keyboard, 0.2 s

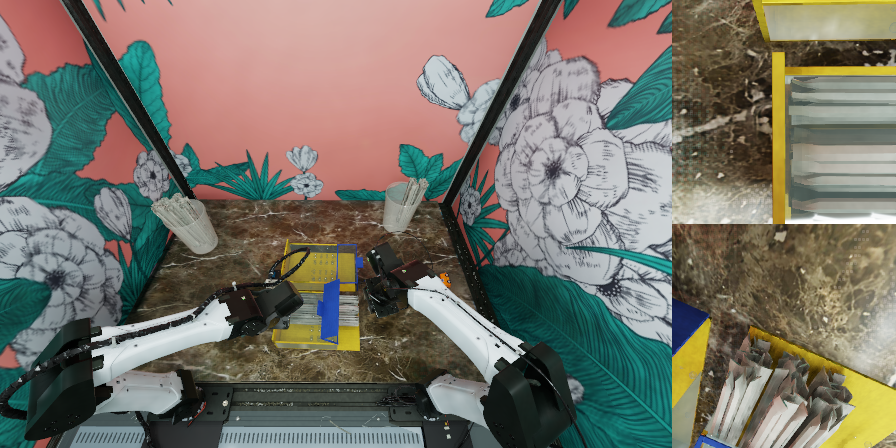R 102 693 280, -25 96 16, 28 23 -93, 22. L -163 716 259, 1 91 41, 100 0 -3, 4. Camera 799, 1 77 64, 100 -1 0

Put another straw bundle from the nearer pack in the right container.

R> a4 f3 s4 k1 e1 j1 L> x3
